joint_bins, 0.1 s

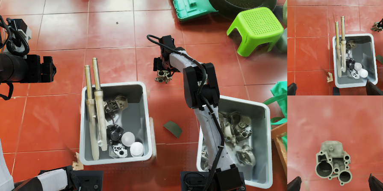R joints 15 161 125 -33 7 16, 573 -114 126, 37 -2 -93, -3 -100 1, 91. L joints 13 77 100 -84 7 10, 278 296 561, 49 -1 -87, 2 -100 2, 92. Camera -26 4 1056, 43 0 -90, 1 -100 1

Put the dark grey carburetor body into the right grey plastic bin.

128 129 128 129 128 128 255 128 128 128 128 128 128 255
